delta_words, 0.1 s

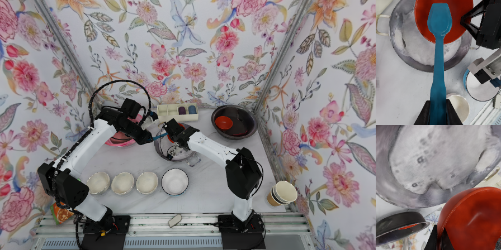R -26 715 493, 0 80 60, -79 -37 50, 6. L -183 638 443, 40 89 21, 67 -13 -73, 19. Camera 872, 0 77 64, 100 0 0

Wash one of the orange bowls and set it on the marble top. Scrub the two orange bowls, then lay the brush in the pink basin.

R right 1 down 2 tipaway 0 close 6 L right 15 down 10 away 6 tipaway 5 ccw 1 close 19
